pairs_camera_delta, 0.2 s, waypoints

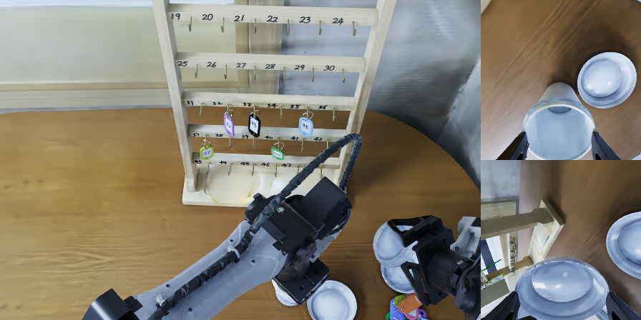R 252 135 877, -41 -21 89, 35 86 37, 80. L 83 181 884, 14 40 91, 69 62 -38, 60. Camera 947, -2 -51 -86

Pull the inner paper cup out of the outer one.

R: position x=+0 y=+0 z=+0 rotation rx=+0.0 ry=-0.1 rz=+0.0 grip=-5 | L: position x=+0 y=+1 z=+1 rotation rx=-0.1 ry=+0.3 rz=-0.2 grip=-1
